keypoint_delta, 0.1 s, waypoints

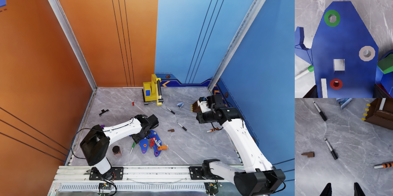R 327 656 396, -6 88 47, 99 0 14, 30. L -50 796 332, -13 98 15, 79 1 62, 71. Camera 874, 0 76 65, 100 0 0

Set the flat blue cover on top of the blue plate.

R501500500494501498502501500 L535487475482498474537500541
